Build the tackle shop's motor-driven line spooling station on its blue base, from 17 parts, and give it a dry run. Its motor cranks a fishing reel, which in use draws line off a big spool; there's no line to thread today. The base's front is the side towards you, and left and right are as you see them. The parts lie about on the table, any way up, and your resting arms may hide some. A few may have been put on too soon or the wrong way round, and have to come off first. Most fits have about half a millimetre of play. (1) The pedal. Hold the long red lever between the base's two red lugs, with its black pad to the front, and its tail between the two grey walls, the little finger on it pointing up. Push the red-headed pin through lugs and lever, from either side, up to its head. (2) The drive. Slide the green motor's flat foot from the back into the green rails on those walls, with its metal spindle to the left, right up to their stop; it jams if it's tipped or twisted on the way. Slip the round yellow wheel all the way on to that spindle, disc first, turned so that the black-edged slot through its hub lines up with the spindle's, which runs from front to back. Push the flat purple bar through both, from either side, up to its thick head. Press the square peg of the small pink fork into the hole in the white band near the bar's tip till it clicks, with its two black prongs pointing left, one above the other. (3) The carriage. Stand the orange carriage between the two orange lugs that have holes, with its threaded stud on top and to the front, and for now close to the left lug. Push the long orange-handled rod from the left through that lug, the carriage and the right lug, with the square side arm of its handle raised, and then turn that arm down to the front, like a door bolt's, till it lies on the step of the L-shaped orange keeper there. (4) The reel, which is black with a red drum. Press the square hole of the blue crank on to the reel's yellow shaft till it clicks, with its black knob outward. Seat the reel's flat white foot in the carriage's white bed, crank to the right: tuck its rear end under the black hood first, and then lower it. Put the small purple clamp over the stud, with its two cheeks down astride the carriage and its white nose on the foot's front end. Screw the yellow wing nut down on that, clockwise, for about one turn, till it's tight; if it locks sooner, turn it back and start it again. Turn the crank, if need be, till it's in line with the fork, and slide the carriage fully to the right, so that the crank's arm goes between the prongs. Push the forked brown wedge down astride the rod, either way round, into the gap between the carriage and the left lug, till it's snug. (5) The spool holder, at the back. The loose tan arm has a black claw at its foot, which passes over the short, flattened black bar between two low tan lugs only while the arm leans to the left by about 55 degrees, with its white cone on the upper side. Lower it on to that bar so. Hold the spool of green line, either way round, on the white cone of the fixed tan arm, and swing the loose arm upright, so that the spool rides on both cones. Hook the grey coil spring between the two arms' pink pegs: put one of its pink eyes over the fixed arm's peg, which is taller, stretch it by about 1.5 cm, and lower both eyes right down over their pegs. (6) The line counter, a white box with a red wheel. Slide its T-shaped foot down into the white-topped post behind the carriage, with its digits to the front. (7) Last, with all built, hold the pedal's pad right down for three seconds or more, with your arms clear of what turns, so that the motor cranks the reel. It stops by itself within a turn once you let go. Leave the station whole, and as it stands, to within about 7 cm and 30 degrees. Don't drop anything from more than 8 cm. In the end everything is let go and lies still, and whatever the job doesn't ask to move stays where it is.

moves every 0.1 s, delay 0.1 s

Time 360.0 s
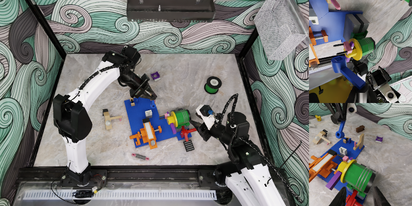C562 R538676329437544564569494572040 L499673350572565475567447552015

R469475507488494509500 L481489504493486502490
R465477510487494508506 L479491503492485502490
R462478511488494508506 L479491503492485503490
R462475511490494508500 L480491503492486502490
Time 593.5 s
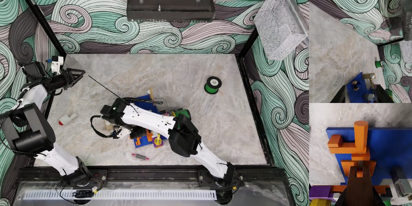C562 R486707325533594509470501595030 L416676385569533564553416486044

R494502500499500506490
R497500500499500506490
R500498500499500505490
R501498500499500503490
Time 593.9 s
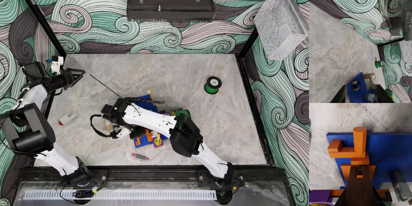C562 R486708325528596508470501596030 L416676385569533564553416486044

R499498501
hold
hold
hold
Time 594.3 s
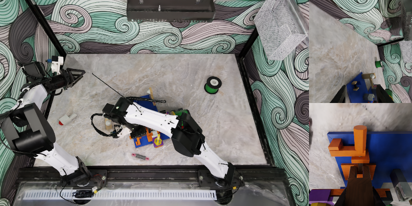C562 R486708325527596508471501596030 L416676385569533564553416486044

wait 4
R500500500500500501490
R500501501500500502490
R500503500
R500504500
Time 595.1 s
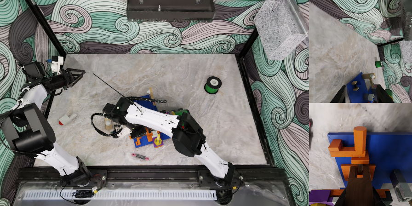C562 R486708325525596507470500596030 L416676385569533564553416486044

R499504500
R499505500
R498505500
R499506500
